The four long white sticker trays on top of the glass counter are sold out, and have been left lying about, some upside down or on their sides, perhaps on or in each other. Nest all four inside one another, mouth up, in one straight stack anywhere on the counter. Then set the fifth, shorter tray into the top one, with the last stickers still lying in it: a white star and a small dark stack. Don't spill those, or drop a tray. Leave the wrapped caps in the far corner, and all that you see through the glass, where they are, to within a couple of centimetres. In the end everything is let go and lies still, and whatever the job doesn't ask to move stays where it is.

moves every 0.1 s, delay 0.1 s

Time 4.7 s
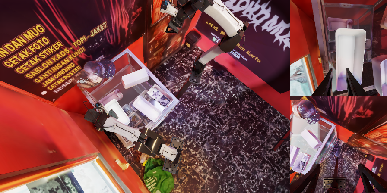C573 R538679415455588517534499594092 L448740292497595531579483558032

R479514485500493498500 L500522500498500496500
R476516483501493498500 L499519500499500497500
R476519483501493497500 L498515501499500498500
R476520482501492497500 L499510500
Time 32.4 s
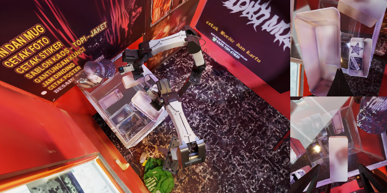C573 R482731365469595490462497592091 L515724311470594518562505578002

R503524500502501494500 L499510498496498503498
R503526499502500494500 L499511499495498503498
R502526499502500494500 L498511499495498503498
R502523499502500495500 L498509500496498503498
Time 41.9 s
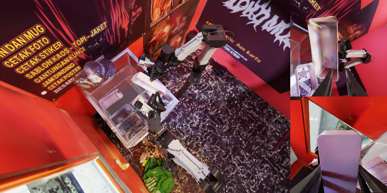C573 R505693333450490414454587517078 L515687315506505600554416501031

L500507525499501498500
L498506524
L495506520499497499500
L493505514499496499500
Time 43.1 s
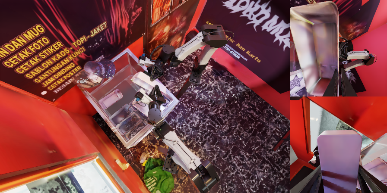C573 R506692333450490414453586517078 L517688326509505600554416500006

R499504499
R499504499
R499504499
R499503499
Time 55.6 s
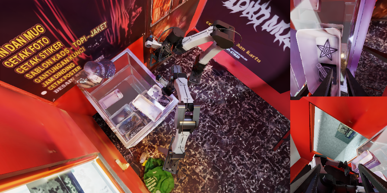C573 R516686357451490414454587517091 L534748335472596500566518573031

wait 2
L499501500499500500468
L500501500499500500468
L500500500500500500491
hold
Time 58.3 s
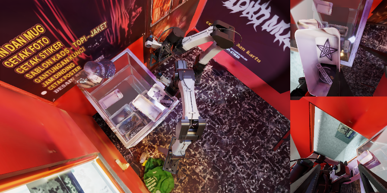C573 R516686357451490414454587517092 L533718324473596501560516578002

L466480476507502506498
L466483477509503507499
L467488480511503507498
L466489477510503507498
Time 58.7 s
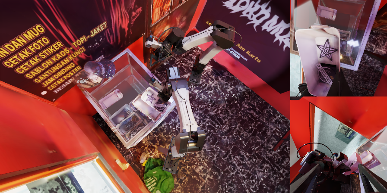C573 R516686357451490414454587517092 L523717318470595510559510580002

L471488480508503507498
L479488485506504506498
L487495491501503504498
L493499494499503503499
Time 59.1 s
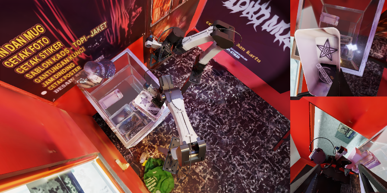C573 R516686357451490414454587517092 L514717313467593517559506581002

L495502497498502502498
L495504498497502502498
L495505498497501501498
L495505498497501501498
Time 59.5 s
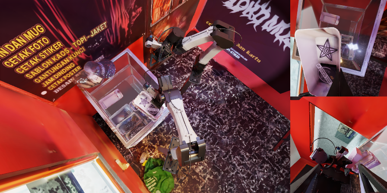C573 R516686357451490414454587517092 L514719313467593516560507580002

L495505498497501501498
L495505498497501501498
L495503498498501502498
L495500498
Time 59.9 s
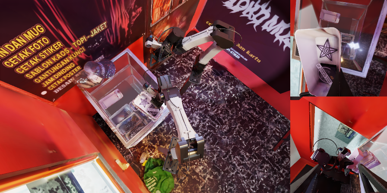C573 R516686357451490414454587517092 L514721313468594513560510580002

L495498498
L495498498
L495497498
L495497498
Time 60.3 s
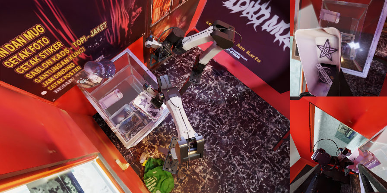C573 R516686357451490414454587517092 L514722313468594512560510579002

L496497498
L497497498
L498497499
L499497500
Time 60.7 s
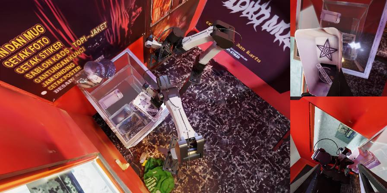C573 R516686357451490414454587517092 L513722312467594512561511579002

L500497500
L500497500
L500497500
L500497500
L500497500
L500498500
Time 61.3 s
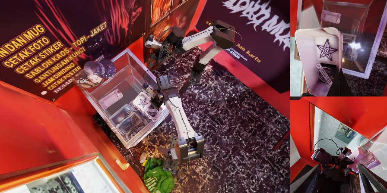C573 R516686357451490414454587517092 L513721312466593512560512579002

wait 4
L500506500497500499498
L500512500495500499498
L499523501491500498498
L499534501488501497498
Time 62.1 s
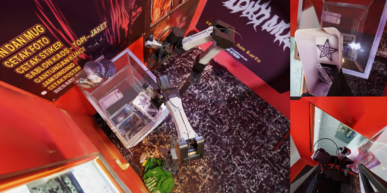C573 R516686357451490414454587517092 L513721312466593512560512579002

L499536501487501497498
L500531501489501498498
L500523501492500498498
L500519501494500499498
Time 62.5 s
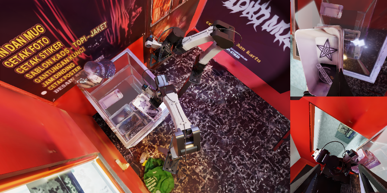C573 R516686357451490414454587517092 L512730312469595502561518577002

L500514501496500499498
L500512501496500499498
L501511499496501499498
L501511499496500499498
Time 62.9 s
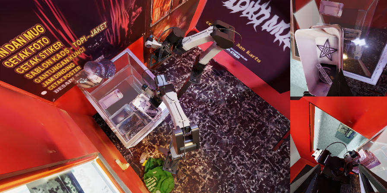C573 R516686357451490414454587517092 L512732313469595501561519577002

L501510499496500499498
L501510499496500499498
L501508499497500499498
L500504500
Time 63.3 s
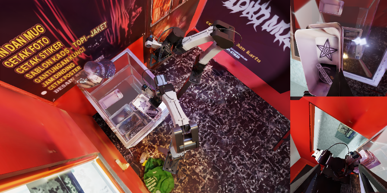C573 R516686357451490414454587517092 L512733313470595499561521576002

L500501500499501500522
L500501500499501500522
L500500500499500500515
hold
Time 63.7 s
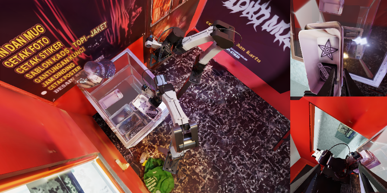C573 R516686357451490414454587517092 L512734312470595498561521576023

hold
L500498502
L500498502
L500498502
L500492503503500501500
L500486503505500501500
L500480503507500502500
L500474502509500502500
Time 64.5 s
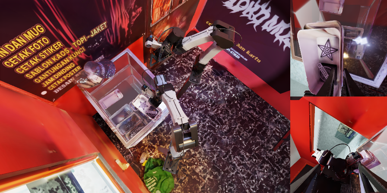C573 R516686357451490414454587517092 L512734312470595497561522576023

L500469502511500503500
L500468501511500503500
L497457499511500503500
L494447497511500503500
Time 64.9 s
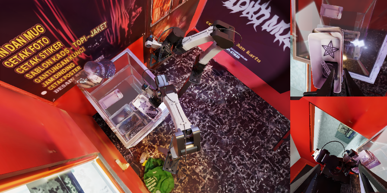C573 R516686357451490414454587517092 L512728313468595504561517577023

L492452491507500502500
L493465486503500501500
L496480483499501499500
L497487488
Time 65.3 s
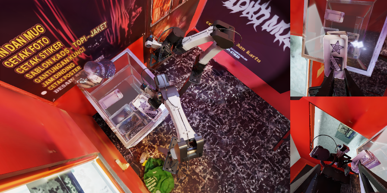C573 R516686357451490414454587517092 L511717308467594505560517578023

L496478490503501500540
L496468488504501500540
L497470492505500501540
L498478498506501501529
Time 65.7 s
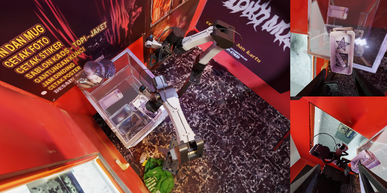C573 R516686357451490414454587517092 L509714303468595501560520577069

L500487500505501500516
L500491500504500500500
L501491500504500500500
L501491500504500500500
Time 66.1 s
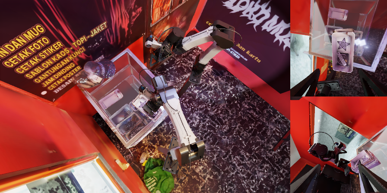C573 R516686357451490414454587517092 L509712303468595502561519577091

L501491500504500500500
L501493500503500500500
L501497501
hold
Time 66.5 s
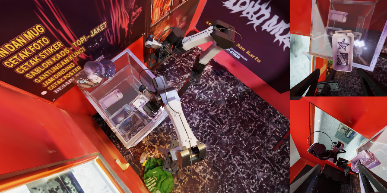C573 R516686357451490414454587517092 L509709303467594505561517578091

hold
hold
hold
hold
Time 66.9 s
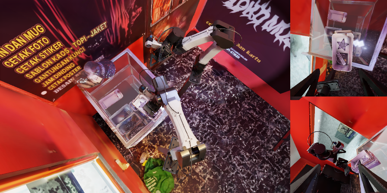C573 R516686357451490414454587517092 L509709303467594505561517578091

hold
hold
hold
hold
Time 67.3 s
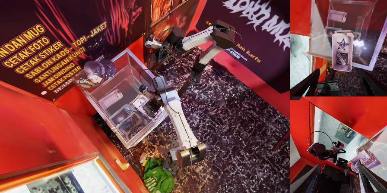C573 R516686357451490414454587517092 L509709303467594505561517578091

hold
hold
hold
hold
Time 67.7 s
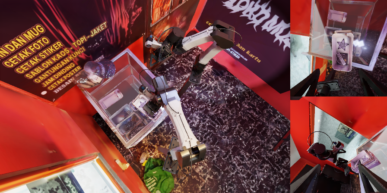C573 R516686357451490414454587517092 L509709303467594505561517578091

done
